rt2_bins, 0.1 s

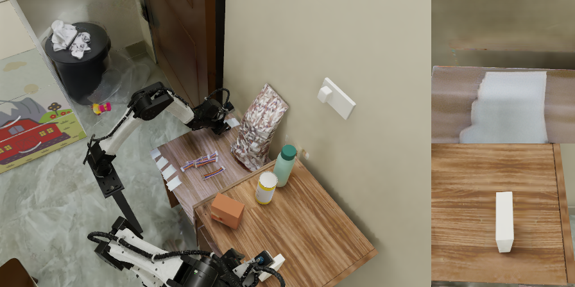R 220 -416 401, 71 3 -70, 4 -100 0, 94. L 571 244 13, 72 2 -70, 2 -100 0, 54. Camera 46 -520 1285, 28 46 -84, 85 -52 0

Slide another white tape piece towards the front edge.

0 128 128 128 128 128 128 0 138 128 146 128 115 127 126
